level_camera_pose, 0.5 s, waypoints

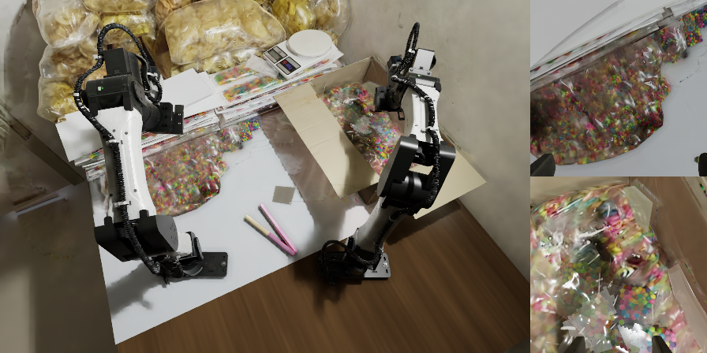R 348 698 640, -1 81 59, 100 0 1, 44. L -264 590 474, 0 89 46, 100 1 -1, 94. Camera 896, -1 88 48, 100 1 0
R587674410499581559600500501044 L434648368500589546600501499094

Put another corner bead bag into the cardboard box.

R533670401492582556599500514043 L434647368
